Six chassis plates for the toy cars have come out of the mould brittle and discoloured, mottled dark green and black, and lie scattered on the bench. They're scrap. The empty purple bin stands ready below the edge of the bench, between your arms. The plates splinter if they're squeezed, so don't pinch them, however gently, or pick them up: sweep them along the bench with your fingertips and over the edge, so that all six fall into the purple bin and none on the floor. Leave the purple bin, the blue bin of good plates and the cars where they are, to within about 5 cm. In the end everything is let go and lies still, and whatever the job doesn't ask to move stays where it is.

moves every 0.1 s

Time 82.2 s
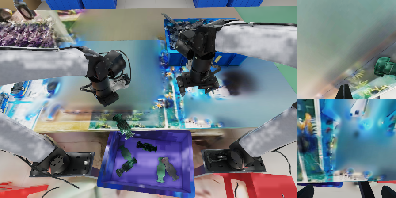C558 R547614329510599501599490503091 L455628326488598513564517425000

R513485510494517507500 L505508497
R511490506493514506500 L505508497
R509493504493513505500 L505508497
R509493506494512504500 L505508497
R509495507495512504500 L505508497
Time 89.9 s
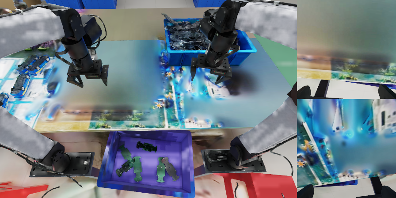C558 R555607338499600497597500476091 L446609334498600500599502510091

L500493497497496497500
L500493497497496497500
L500493497497496497500
L500493497497496497500
L500493497497496497500
L500495497497497498500
L500498497498498499500
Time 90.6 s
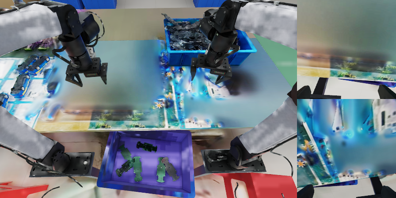C558 R555607338499600497597500476091 L446607334500600498599500512091

L500501497
hold
hold
hold
hold
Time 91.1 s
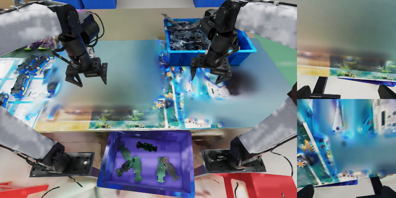C558 R555607338499600497597500476091 L446607333500600498599500513091

hold
hold
hold
hold
hold
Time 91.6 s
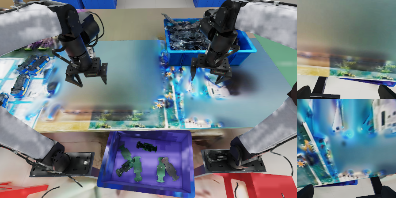C558 R555607338499600497597500476091 L446607333501600498599500513091

hold
hold
hold
hold
hold
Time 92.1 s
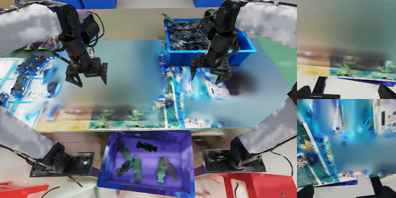C558 R555607338499600497597500476091 L446607333501600498599500513091

done
